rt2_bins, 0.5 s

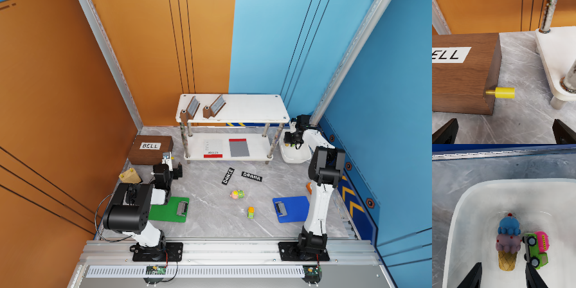R 580 -384 64, 55 -4 -83, -7 -100 0, 45. L 389 306 80, 93 8 -37, 5 -99 -9, 96. Camera -143 75 863, 65 -1 -76, -1 -100 1

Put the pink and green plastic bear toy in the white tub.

0 79 138 143 120 138 155 133 128 128 128 128 128 128 0
